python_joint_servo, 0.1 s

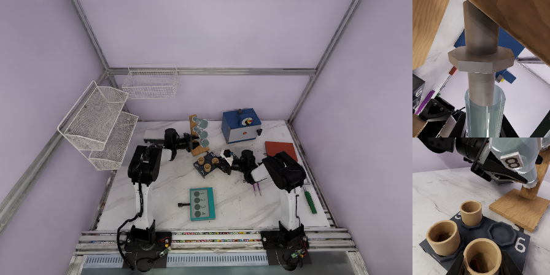R joints 22 122 45 59 -46 -13, 374 -15 54, 34 92 -22, 94 -34 1, 36. L joints -9 127 71 39 59 -110, 489 76 109, 34 -93 -14, 57 9 81, 28. Camera -120 54 882, 63 -1 -78, -1 -100 1
right.servo_j([0.382, 2.121, 0.790, 1.036, -0.808, -0.220])
right.gripper.move(0.036)
left.servo_j([-0.158, 2.221, 1.243, 0.681, 1.037, -1.916])
left.gripper.move(0.028)

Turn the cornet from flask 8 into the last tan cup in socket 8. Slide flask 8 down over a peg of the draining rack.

right.gripper.move(0.024)
left.servo_j([-0.149, 2.243, 1.269, 0.647, 1.045, -1.899])
left.gripper.move(0.015)
